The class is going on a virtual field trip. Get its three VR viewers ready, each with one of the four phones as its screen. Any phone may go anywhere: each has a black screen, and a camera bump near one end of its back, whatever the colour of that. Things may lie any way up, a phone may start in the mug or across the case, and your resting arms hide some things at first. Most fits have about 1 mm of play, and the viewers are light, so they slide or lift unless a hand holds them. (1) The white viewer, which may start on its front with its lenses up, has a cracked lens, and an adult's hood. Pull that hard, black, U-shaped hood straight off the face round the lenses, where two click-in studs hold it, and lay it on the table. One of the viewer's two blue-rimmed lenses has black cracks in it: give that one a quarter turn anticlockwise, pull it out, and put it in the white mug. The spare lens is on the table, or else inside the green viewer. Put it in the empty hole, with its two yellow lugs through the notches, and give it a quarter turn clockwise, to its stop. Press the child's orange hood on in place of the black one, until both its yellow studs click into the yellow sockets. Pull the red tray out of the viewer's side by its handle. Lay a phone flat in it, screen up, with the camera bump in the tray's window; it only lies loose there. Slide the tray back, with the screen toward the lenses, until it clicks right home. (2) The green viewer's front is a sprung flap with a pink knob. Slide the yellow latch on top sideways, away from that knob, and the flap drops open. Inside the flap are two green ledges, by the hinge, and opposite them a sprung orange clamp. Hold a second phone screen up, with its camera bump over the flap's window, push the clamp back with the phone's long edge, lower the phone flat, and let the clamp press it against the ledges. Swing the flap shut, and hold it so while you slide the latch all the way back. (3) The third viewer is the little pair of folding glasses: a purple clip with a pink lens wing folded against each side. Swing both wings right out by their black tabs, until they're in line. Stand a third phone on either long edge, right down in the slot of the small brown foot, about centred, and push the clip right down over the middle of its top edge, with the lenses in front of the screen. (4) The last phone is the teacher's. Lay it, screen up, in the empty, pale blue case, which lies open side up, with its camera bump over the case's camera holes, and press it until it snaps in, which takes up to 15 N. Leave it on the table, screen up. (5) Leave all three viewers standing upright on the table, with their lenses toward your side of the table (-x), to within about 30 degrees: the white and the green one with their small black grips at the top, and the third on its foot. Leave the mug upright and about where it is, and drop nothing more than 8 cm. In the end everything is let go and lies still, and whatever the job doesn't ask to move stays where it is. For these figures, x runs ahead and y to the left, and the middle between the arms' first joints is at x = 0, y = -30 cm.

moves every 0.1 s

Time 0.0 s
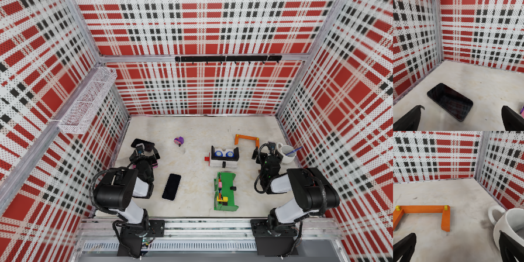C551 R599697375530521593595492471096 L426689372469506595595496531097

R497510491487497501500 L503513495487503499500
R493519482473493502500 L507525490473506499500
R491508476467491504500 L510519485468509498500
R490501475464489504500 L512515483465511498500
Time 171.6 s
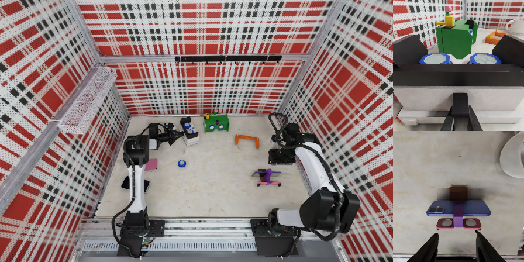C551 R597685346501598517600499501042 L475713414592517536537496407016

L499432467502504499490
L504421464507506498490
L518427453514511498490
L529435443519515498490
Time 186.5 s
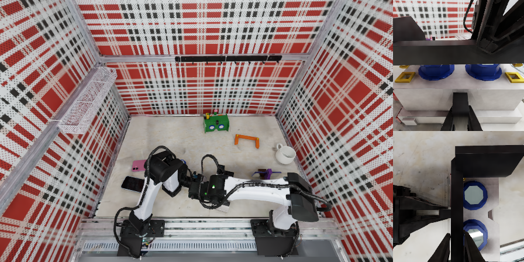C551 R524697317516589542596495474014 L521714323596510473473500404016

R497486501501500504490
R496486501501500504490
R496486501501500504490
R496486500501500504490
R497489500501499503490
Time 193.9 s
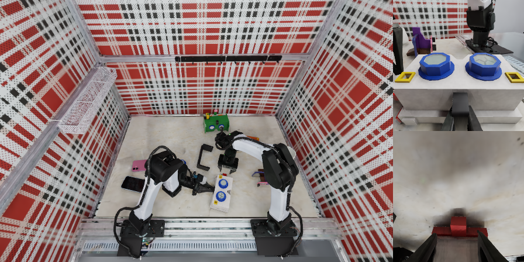C551 R540715347496598480596498472046 L521714323596509473473500404016

R497489499503497502500
R498489499503497501500
R498489498502497501500
R498489498502498501500
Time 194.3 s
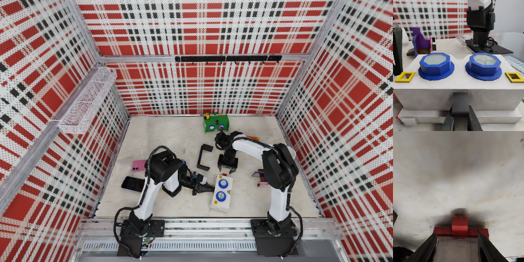C551 R539715347495598480596499473046 L521714323596509473473500404016

R499489499502498501500
R500491499
R501495499
R501498499
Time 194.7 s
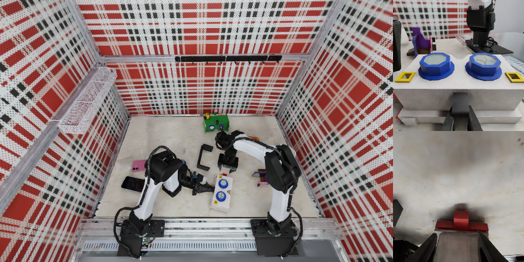C551 R539712347494598482597501474046 L521714323596509473473500404016

hold
hold
hold
hold
R499500501
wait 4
R499504502502500499500
R499508503503501498500
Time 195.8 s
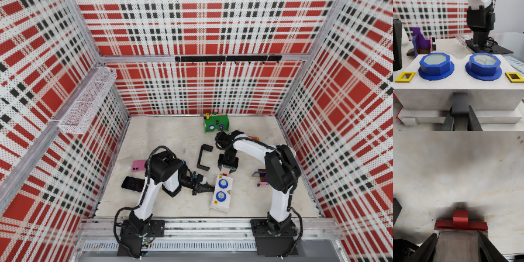C551 R539712347494598482597501474046 L521714323596509473473500404016

R499512503503501498500
R502516502503502497500
R504520500502503496500
R506522498502503496500
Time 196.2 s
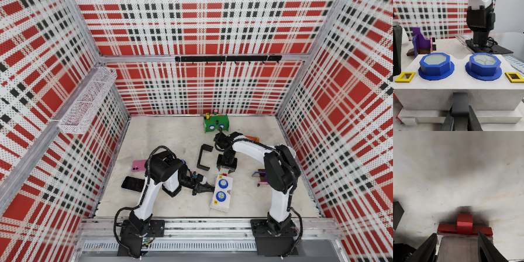C551 R538714347494599485597501474046 L521714323596509473473500404016

R505522498502503496500
R505522498501502496500
R505518498501502496500
R505517497500502496500
